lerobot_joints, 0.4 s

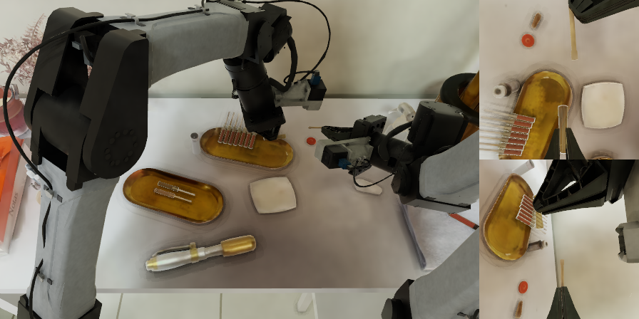R joints -13 94 25 45 -56 -90, 359 -172 112, 69 69 -24, 41 -10 91, 2. L joints -34 123 105 -61 14 46, 360 -64 100, 2 -31 -95, -99 -14 2, 8. Camera -81 -2 573, 62 0 -78, 0 -100 0
{"right_j1.pos": -13.4, "right_j2.pos": 94.5, "right_j3.pos": 24.9, "right_j4.pos": 44.7, "right_j5.pos": -55.7, "right_j6.pos": -90.0, "right_grip.pos": 2, "left_j1.pos": -34.0, "left_j2.pos": 122.8, "left_j3.pos": 105.2, "left_j4.pos": -60.7, "left_j5.pos": 14.2, "left_j6.pos": 46.4, "left_grip.pos": 8}

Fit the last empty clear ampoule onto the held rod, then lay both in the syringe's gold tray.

{"right_j1.pos": -12.5, "right_j2.pos": 94.5, "right_j3.pos": 25.2, "right_j4.pos": 45.1, "right_j5.pos": -55.1, "right_j6.pos": -89.3, "right_grip.pos": 0, "left_j1.pos": -37.1, "left_j2.pos": 120.7, "left_j3.pos": 107.1, "left_j4.pos": -61.7, "left_j5.pos": 11.8, "left_j6.pos": 35.6, "left_grip.pos": 3}
